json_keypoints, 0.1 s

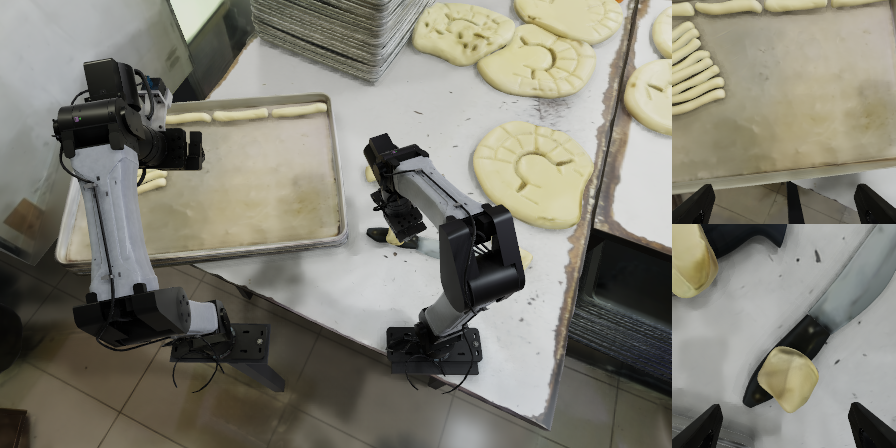R 258 -160 93, 7 -14 -99, -89 -46 0, 85. L 274 274 316, 47 0 -88, 1 -100 1, 94. Camera -174 -36 925, 46 2 -89, 1 -100 -1
{"right": {"points": [248.9, -142.8, 211.8, 304.3, -136.1, 93.3, 210.7, -184.1, 93.5]}, "left": {"points": [218.0, 274.3, 422.1, 274.3, 216.6, 316.4, 273.4, 331.0, 315.4]}}

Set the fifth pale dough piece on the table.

{"right": {"points": [245.8, -141.8, 212.6, 299.8, -133.2, 93.4, 205.7, -181.5, 94.2]}, "left": {"points": [218.0, 274.3, 422.1, 274.4, 216.5, 316.5, 273.5, 331.0, 315.5]}}
